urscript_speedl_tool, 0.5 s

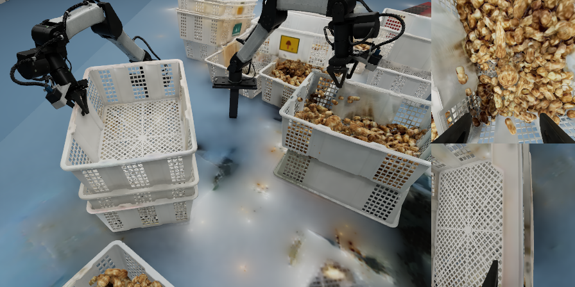R -424 549 745, 40 84 -36, -92 37 -14, 12. L 451 515 884, 24 95 -21, -65 0 -76, 77. Camera 911, 0 68 73, 100 0 0

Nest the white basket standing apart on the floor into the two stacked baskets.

speedl(in_tool([-0.047, 0.034, 0.082, 0.01, 0.01, 0.00]), a=5) # right
rq_move(255) # right
speedl(in_tool([0.000, 0.000, 0.000, 0.00, 0.00, 0.00]), a=5) # left
rq_move(44) # left
